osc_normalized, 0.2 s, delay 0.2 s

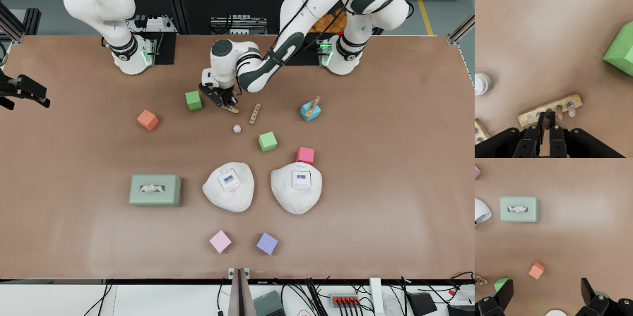R 545 -515 515, -3 4 -100, 4 -100 -4, 89. L 258 -49 58, -3 -1 -100, -73 -69 3, 10. Camera 872 2 1065, -32 0 -95, 0 100 0

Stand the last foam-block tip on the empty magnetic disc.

[0.000, 0.000, 0.000, 0.000, 0.000, 0.000, -0.99, 0.011, 0.023, 0.000, -0.003, -0.006, -0.227, 0.99]
